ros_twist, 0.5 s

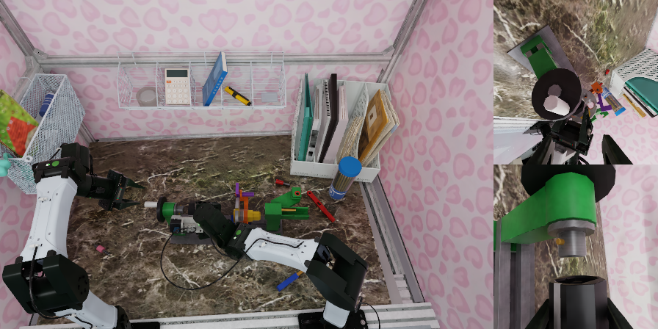R 320 85 159, 71 48 -51, 63 -11 77, 45. L 339 248 238, 21 -64 -74, 79 -33 51, 43. Camera -88 -45 979, 57 -3 -82, -5 -100 0

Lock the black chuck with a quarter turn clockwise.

right_twist: {linear: {x: 0.001, y: 0.001, z: 0.000}, angular: {x: 0.00, y: -0.01, z: 0.00}}
right_gripper: {position: 0.002}
left_twist: {linear: {x: -0.001, y: 0.000, z: 0.001}, angular: {x: 0.01, y: 0.01, z: 0.00}}
left_gripper: {position: 0.043}
